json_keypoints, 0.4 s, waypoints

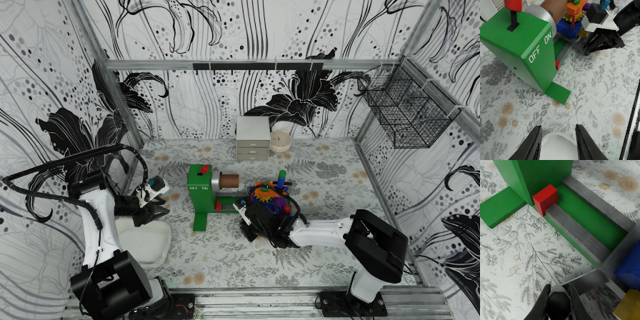R 261 40 60, 51 47 -72, 69 -73 1, 20. L 236 298 228, 34 -63 -70, -88 -47 0, 33. Camera -125 60 884, 64 -1 -77, -1 -100 0
{"right": {"points": [199.9, -17.0, 146.3, 247.6, 54.6, 60.2, 275.2, 25.3, 60.6]}, "left": {"points": [195.5, 374.3, 311.5, 212.2, 286.0, 227.6, 259.3, 310.8, 227.8]}}

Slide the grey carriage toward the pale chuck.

{"right": {"points": [202.7, 25.4, 145.4, 256.3, 92.9, 61.1, 273.4, 75.2, 61.3]}, "left": {"points": [195.4, 374.3, 311.9, 212.5, 285.9, 228.3, 259.0, 310.3, 228.5]}}
